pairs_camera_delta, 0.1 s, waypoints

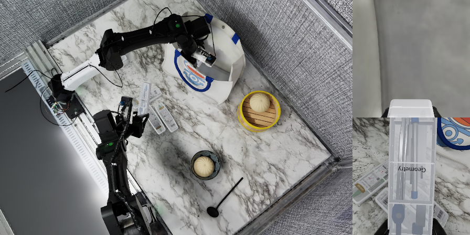R -130 -8 1071, 48 -49 73, 87 25 -42, 36. L 89 -238 1197, 38 35 86, -56 82 -9, 36. Camera 1167, 0 -26 -97

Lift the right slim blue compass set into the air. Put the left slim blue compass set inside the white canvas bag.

R: position x=+0 y=+0 z=+0 rotation rx=+0.1 ry=-0.3 rz=+0.3 grip=-6 | L: position x=+3 y=-2 z=-4 rotation rx=+1.0 ry=+1.3 rz=-0.4 grip=-7
